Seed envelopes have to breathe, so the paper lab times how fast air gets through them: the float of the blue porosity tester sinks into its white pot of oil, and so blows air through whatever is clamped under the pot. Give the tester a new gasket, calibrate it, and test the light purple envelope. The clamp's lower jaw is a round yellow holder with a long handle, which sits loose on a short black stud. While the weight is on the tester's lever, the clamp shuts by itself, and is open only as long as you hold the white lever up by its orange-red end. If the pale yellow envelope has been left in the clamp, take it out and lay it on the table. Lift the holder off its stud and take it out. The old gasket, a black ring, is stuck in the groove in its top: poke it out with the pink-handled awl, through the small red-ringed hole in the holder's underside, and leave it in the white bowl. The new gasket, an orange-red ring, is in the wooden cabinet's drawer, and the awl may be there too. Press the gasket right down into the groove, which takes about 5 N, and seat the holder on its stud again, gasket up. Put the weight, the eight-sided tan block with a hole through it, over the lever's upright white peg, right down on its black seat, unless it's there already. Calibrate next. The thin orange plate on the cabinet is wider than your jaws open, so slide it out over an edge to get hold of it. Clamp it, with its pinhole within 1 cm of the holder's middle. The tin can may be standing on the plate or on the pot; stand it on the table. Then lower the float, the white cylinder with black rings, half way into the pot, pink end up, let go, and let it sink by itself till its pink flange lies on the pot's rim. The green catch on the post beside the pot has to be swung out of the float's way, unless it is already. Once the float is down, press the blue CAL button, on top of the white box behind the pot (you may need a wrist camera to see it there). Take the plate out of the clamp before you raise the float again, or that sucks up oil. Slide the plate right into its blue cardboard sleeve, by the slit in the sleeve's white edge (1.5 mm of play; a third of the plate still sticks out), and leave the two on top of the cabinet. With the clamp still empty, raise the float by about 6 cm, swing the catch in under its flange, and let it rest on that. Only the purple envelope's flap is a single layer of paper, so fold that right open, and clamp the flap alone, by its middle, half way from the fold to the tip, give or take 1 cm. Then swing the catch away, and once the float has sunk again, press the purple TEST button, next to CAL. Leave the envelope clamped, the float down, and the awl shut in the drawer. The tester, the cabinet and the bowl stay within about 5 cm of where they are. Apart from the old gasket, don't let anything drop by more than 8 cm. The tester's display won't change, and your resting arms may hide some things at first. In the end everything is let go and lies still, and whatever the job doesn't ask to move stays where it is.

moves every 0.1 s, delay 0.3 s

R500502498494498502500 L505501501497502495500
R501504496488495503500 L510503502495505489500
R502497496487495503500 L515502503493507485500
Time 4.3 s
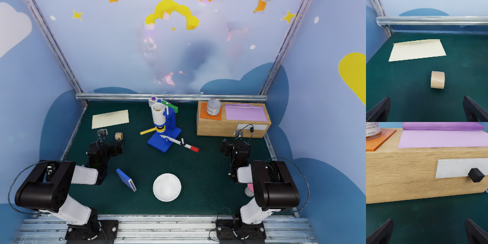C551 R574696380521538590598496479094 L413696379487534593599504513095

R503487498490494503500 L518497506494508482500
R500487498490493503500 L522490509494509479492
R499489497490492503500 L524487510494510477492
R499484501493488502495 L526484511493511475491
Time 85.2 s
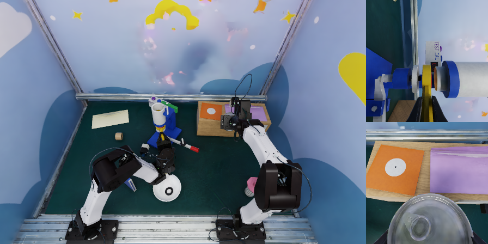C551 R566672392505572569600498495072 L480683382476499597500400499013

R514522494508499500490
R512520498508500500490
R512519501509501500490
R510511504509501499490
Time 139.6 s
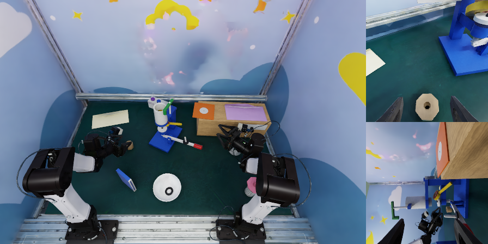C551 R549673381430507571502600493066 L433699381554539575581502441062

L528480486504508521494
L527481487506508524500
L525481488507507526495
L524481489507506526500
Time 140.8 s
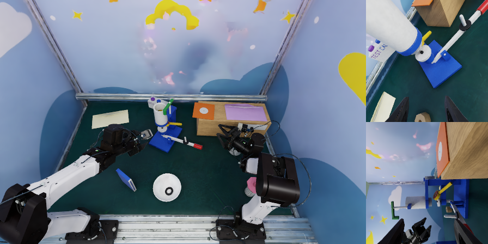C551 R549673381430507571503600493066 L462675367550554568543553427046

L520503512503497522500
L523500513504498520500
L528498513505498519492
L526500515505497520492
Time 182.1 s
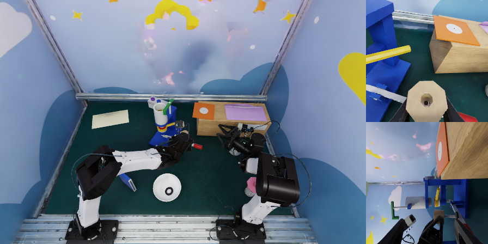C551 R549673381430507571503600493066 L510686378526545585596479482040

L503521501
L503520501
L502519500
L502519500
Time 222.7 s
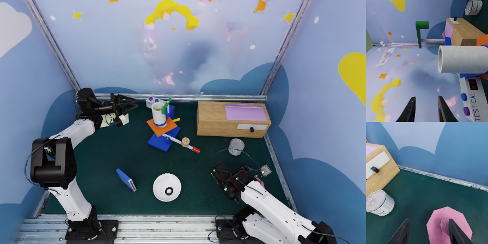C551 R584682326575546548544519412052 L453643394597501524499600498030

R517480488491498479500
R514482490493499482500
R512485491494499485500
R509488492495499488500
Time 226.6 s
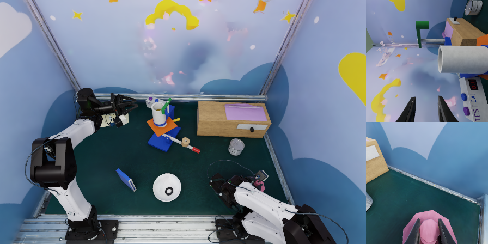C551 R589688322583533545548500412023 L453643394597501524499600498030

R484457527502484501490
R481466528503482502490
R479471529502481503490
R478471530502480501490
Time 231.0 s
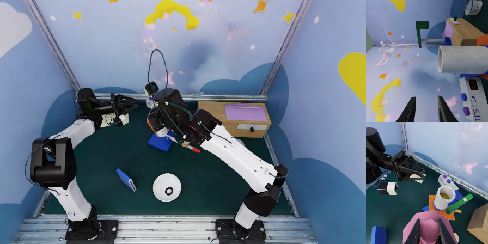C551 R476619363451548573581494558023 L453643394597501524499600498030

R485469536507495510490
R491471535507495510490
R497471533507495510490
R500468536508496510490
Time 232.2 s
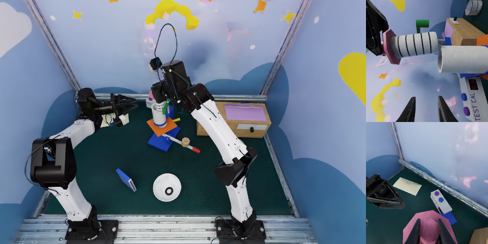C551 R477617391448546572580498559023 L453643394597501524499600498030

R498468504510499510490
R498471504509499509490
R498473504509499509490
R498474505508500509490
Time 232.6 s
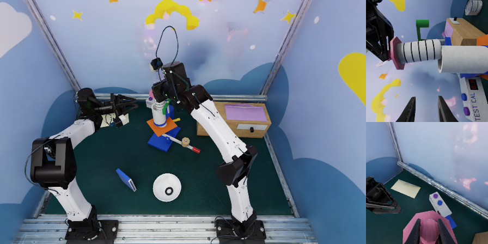C551 R476619395448544573581499559023 L453643394597501524499600498030

R498476505507501509490
R498476505507501508490
R497476505507500509490
R497476504507500509490
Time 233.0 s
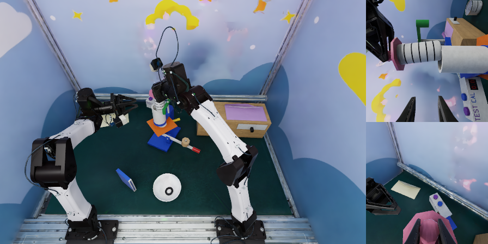C551 R476619395447543574581499559023 L453643394597501524499600498030

R497476504507500509490
R497476504506500508490
R498476503506500508490
R498476503506500507490
R498476503507500507490
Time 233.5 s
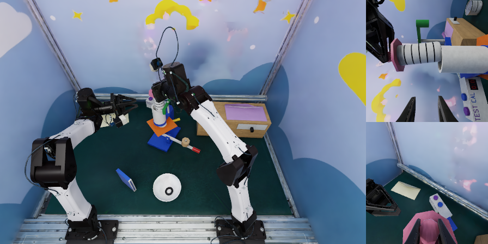C551 R476619396447542574581499559023 L453643394597501524499600498030

R498477502507499506490
R498478502507499506490
R499482501505500504490
R499486499504499503490
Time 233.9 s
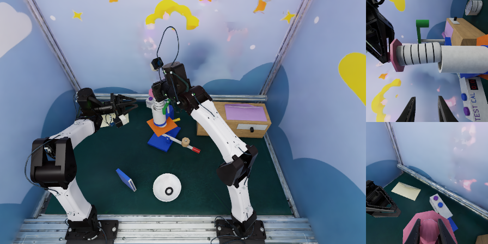C551 R476618396447541574582501558023 L453643394597501524499600498030

R500490498502499502490
R500492498
R501494497
R501495498
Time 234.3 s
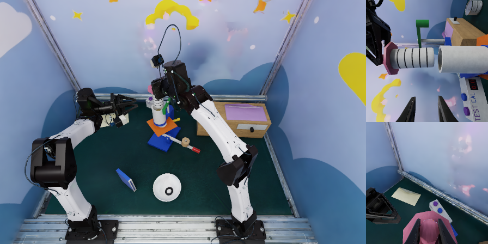C551 R475615397446536576582501558023 L453643394597501524499600498030

R501498498
R501499499
hold
hold
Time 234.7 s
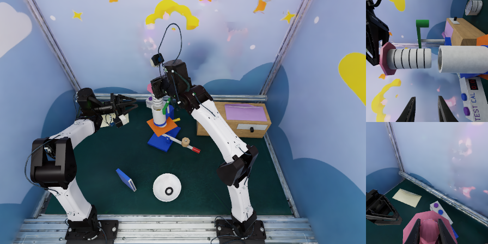C551 R475614397445534576581502558023 L453643394597501524499600498030

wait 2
R500502499501500500490
R500503499
R499505500
R497506501
R496510503501500500490
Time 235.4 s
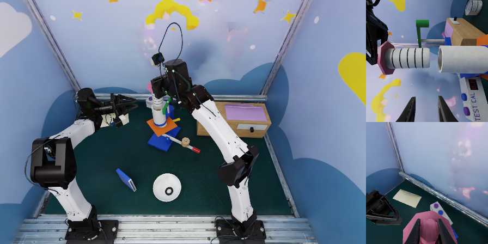C551 R475613397445534576581502558023 L453643394597501524499600498030

R496512503
R495512502
R495508502502500500490
R496508502
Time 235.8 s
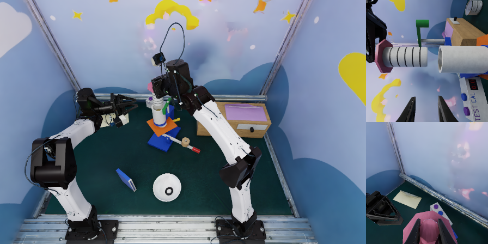C551 R476612396444532576581502558023 L453643394597501524499600498030

R496509502
R496509502
R496511502
R497513502
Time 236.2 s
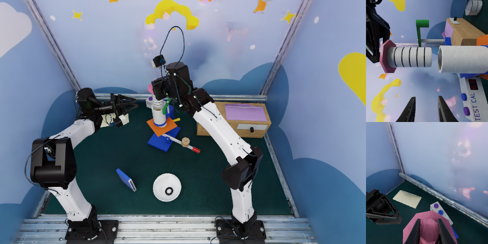C551 R476614396444532577581502558023 L453643394597501524499600498030

R497511502
R496509502
R496507502
R497507502
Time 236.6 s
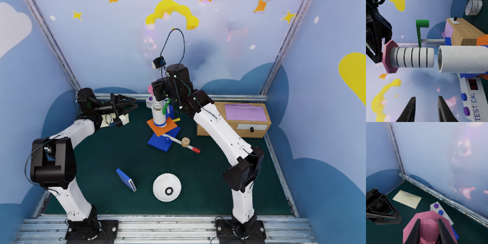C551 R476615396444531577581502558023 L453643394597501524499600498030

R497508502
R497508501
R497508501
R498505501
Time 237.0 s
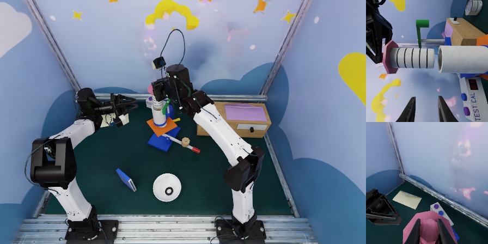C551 R476615396444530577581502558023 L453643394597501524499600498030

R498503501
hold
hold
hold
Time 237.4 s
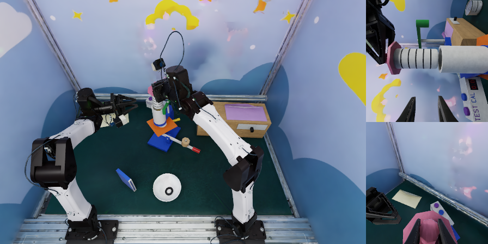C551 R475617397444531577581502558023 L453643394597501524499600498030

hold
R498502500
R497503500500500501490
R497504499
R496506499500500502490
R498506498
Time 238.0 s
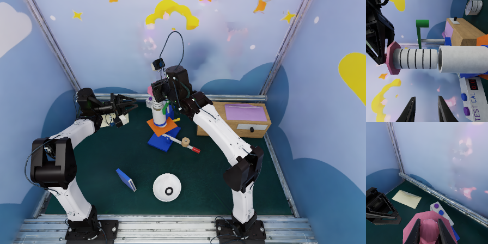C551 R475617396444531577581501559023 L453643394597501524499600498030

R499503498
R499507498
R499511498
R500515498
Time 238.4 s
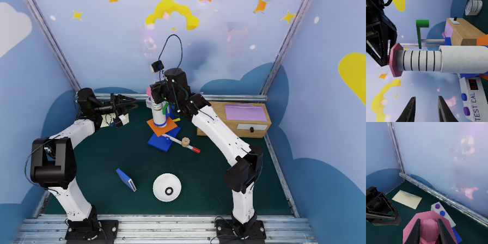C551 R474619396444530577581501559023 L453643394597501524499600498030

R499519498
R499523499497499500490
R498528500495499499490
R498532500494499498490
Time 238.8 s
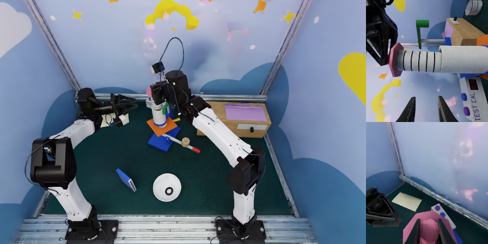C551 R474619396443527578581501559023 L453643394597501524499600498030

R497535501493499496490
R498535501492499496490
R498539501491499495490
R498541501490499494490
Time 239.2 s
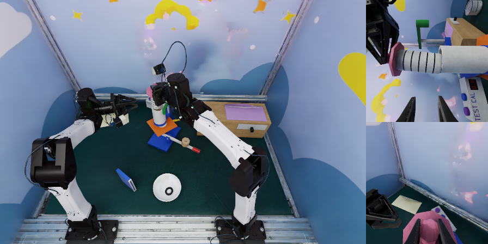C551 R474619396443522579581501559023 L453643394597501524499600498030

R499545501489500493490
R498545501489500492490
R500545502489500492490
R502545504489500491490
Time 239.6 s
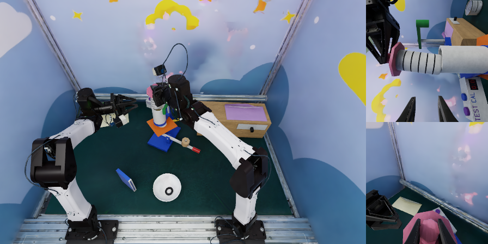C551 R475618396442520579581501559023 L453643394597501524499600498030

R501545504489500491490
R501545504489500491490
R500545503489499491490
R501545503489500491490
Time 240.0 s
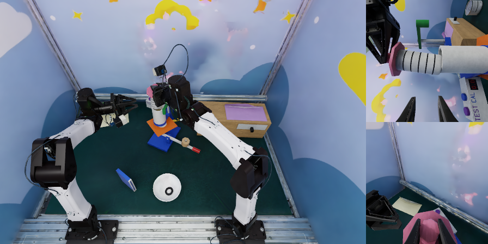C551 R475618395442519579581502559023 L453643394597501524499600498030

R500545503489500491490
R500545503489500491490
R500544503489499491490
R500543503489499492490
R500543502489500491490
R500542502489500491490
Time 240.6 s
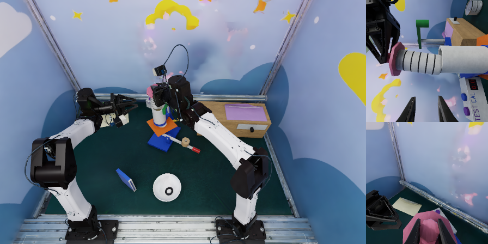C551 R475618395442519579581502559023 L453643394597501524499600498030

R500542502489500491490
R500542502489500491490
R499540502489500492490
R499540502489500492490
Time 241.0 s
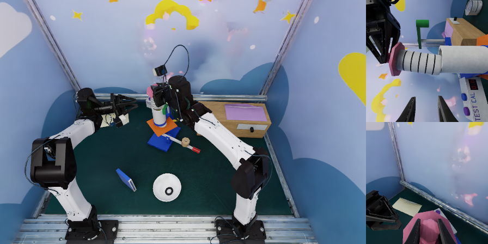C551 R475618395442518579581502559023 L453643394597501524499600498030

R499540502489500492490
R499540502489500492490
R500539502489500492490
R500539502489500492490
R500539502489500492490
R500539502489500492490
R499539502489500492490
R500539502489500492490
R500500500500500500490
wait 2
R500503500
R500499500
R500494500
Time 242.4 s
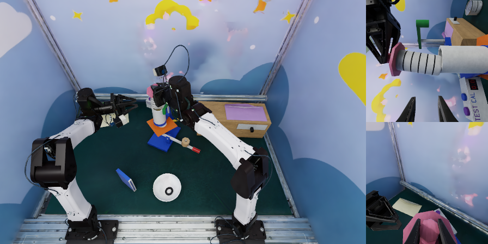C551 R475618396442518579581502559023 L453643394597501524499600498030

R500491500
R500489500
R501487499499500499490
R502486498
R502486498499500499490
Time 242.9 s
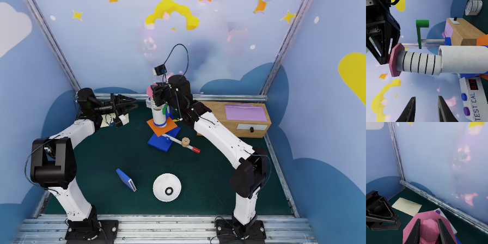C551 R474618396442519579581502559023 L453643394597501524499600498030

R503485497
R503485497499500499490
R504484496
R503483496499500499490
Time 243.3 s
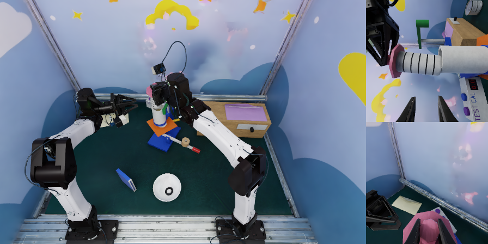C551 R474618397442522579581501559023 L453643394597501524499600498030

R504483496
R504482496499500500490
R504481495
R504481496500500500490
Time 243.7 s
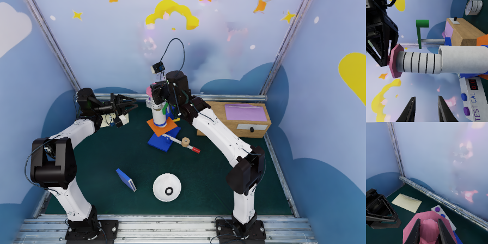C551 R474619397443526578581501559023 L453643394597501524499600498030

R504480496
R504479496500500501490
R504479495
R505478495501500501490
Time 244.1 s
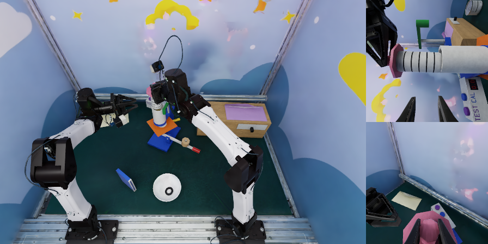C551 R474619397444529577581501559023 L453643394597501524499600498030

R505478495501500501490
R505477495
R504476495501500502490
R503467494503499504490
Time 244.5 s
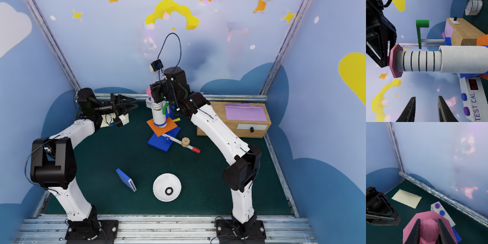C551 R474619397444532577581501559023 L453643394597501524499600498030

R505456492506499506490
R506451491508500508490
R506453491509500509490
R506456491509500509490
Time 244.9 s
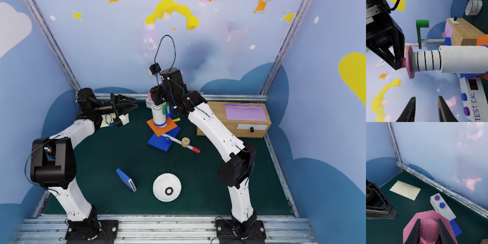C551 R473626398447541574581500559023 L453643394597501524499600498030

R506458491509500509490
R506460492509500509490
R505461492509500509490
R505462492508500508490
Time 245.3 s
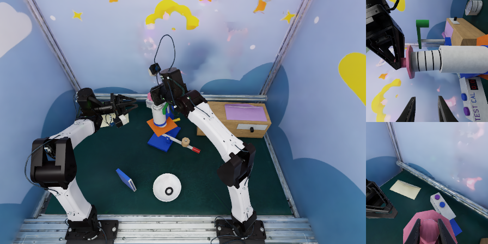C551 R473626398447542573581499559023 L453643394597501524499600498030

R505463493508500508490
R505464493508500508490
R504466493508500508490
R504465493508500508490
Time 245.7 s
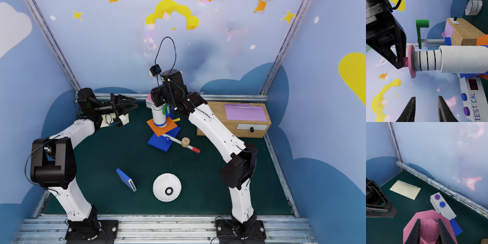C551 R474627398447541574581500559023 L453643394597501524499600498030

R504463494508500508490
R504462494507500507490
R504462494507500507490
R504461494507500507490
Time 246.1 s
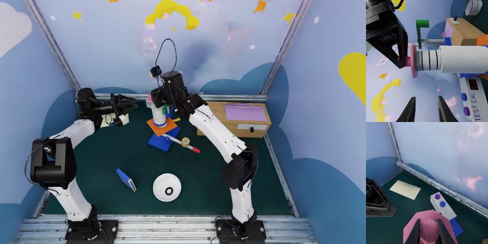C551 R474628398446541574581500559023 L453643394597501524499600498030

R504461494507500507490
R504462494507500507490
R504463494507500507490
R504463494507500507490
R503465495507500507490
R503468495506500506490
R501476497505500505490
R499489500503500503490
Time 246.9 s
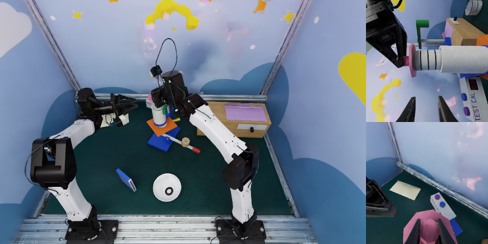C551 R474626397446539574581500559023 L453643394597501524499600498030

R497501503
R495507505
R495508505
R495508505
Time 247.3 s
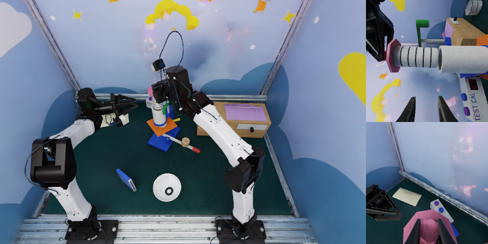C551 R476617395444533576581501559023 L453643394597501524499600498030

R496509505
R497511505
R497512505
R497512504
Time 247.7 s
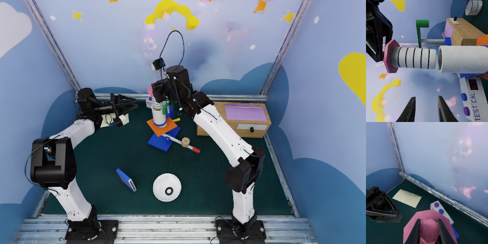C551 R476616395444531577581501559023 L453643394597501524499600498030

R498510502
R499507501
R501502500
hold
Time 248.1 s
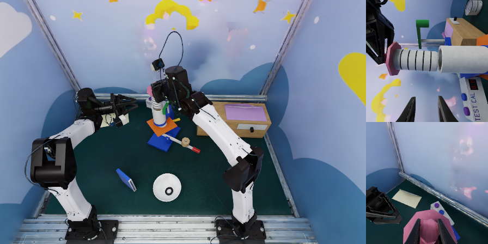C551 R475618396444532577581501559023 L453643394597501524499600498030

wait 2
R500498499
R500496499
R501494499499500499490
R501492500
R501490499499500499490
R501491498
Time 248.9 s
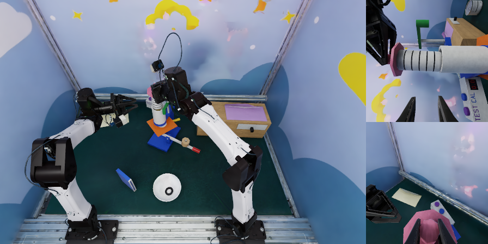C551 R475619396444533576581501559023 L453643394597501524499600498030

R502493498498500498490
R502494499
R502495499498500498490
R502496498497500498490
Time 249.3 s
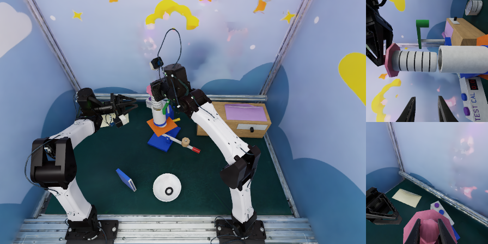C551 R474617397444533576581501559023 L453643394597501524499600498030

R502497498497500498490
R502496498
R502498497498500498490
R502498497498500498490
